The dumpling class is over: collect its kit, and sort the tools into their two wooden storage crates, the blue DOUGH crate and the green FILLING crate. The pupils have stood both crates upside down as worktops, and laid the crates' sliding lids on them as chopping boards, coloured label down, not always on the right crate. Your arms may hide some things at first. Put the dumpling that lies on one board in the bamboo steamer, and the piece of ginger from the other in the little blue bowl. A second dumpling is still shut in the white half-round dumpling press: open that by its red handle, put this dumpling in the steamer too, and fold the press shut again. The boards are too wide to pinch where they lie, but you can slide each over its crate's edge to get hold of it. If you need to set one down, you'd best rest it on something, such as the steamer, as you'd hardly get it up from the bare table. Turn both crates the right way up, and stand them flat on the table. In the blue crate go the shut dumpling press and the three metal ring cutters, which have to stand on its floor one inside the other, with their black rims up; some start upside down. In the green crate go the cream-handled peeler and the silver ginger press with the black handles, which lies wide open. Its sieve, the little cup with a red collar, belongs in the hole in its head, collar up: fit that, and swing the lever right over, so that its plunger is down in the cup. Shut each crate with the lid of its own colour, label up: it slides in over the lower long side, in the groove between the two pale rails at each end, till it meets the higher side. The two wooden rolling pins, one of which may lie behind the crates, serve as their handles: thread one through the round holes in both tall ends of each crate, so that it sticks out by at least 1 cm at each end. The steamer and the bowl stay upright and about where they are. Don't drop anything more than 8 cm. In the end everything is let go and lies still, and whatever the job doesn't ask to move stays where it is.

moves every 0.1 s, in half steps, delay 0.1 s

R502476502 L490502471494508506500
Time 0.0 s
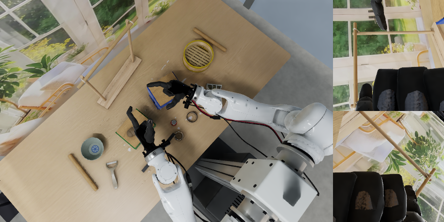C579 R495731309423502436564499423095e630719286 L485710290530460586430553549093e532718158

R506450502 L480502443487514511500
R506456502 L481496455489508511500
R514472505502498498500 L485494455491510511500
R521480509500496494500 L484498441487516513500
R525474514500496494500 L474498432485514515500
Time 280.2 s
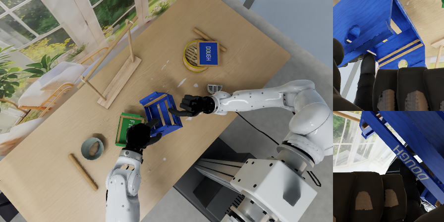C579 R511727297413543474544590499044e638707308 L494713274577562515470515594027e477669152

L512498501
L510498501
L510498501
L510498501502502500471
L508498501502502500471
L504500500500500500494
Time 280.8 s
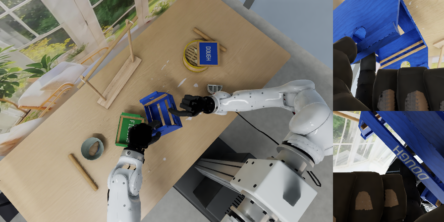C579 R511727297413543474544590499043e637707308 L495713274577562515470514594009e477669152

L504498500500500500494
L504498498500502500494
L502500498
hold
hold
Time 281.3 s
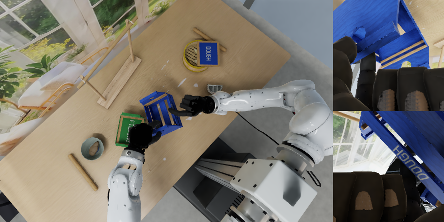C579 R511727297413543474544590500043e637707308 L496713274577562514471514595009e477669152

hold
R500500498500500500525
R500500498500500500525
R500500498500500500514
hold
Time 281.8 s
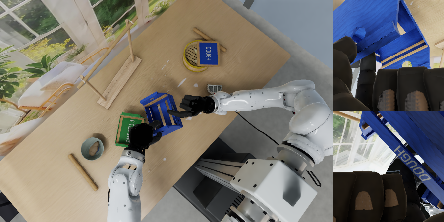C579 R511726297413543474544590499061e638706308 L496713274577562514471515595009e477669152

hold
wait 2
R512496503
R524490508
R533486512
R535482512
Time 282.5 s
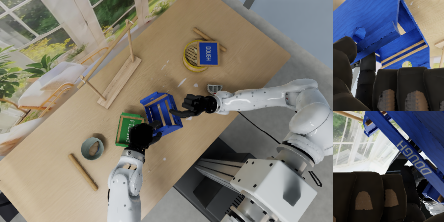C579 R515725298413543474544590499061e641704309 L496713274577562514471515595009e477670153

R541480515 L503518520501502508494
R545478517 L509536541501506514494
R529488510 L515546551501510516494
R510496503 L511550553501510518494
L507546549501508518494
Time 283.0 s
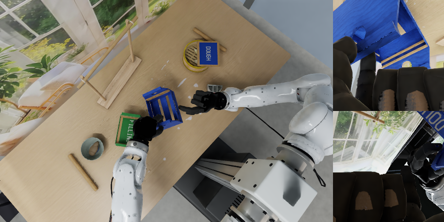C579 R522721300413543474544590499061e647698311 L499721284569572510476510597009e475675162

L509546547501508518494
L509546551501508518494
L511546551501508516494
L509548551501508518494
L509550551501510520494
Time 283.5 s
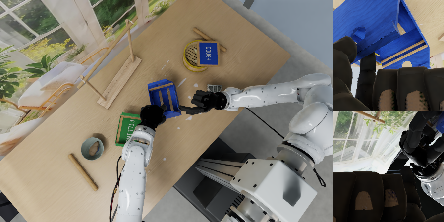C579 R523721300413543475544590500061e647698311 L502734298555583505483505598009e474683178

L509548551501510518494
L509548551501508518494
L507546547501508516494
L508540539501506514494
L502530528501504512494e512516533
